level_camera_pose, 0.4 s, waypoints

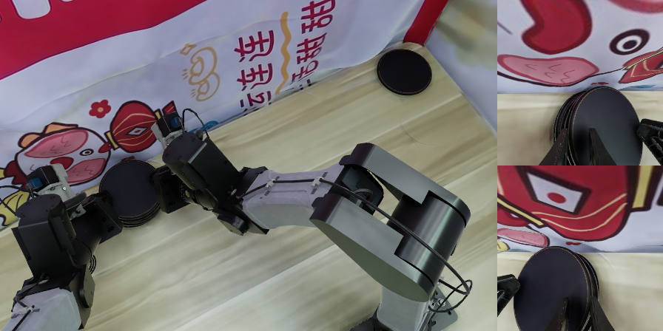R -154 765 311, -67 64 39, 72 43 54, 21. L -248 760 269, 2 62 78, 84 -43 32, 22. Camera 817, 0 92 40, 100 0 0
R461691328433564539572543554021 L438690317502562578584457532022

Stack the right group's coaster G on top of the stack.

R468686332436562545576540552021 L436689312500565576584458535022
